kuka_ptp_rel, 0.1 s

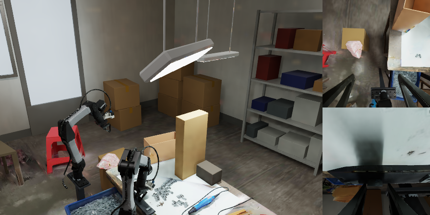R joints 33 98 59 -65 -9 34, 176 -163 34, -29 0 -96, -4 -100 1, 45. L joints 12 77 97 -83 6 12, 276 354 296, 46 0 -89, -2 -100 -1, 93. Camera -526 -1172 1089, 62 70 -35, 75 -67 0

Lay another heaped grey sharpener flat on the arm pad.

R: PTP_REL {A1 0.01, A2 0.16, A3 0.07, A4 -0.05, A5 0.03, A6 0.02}
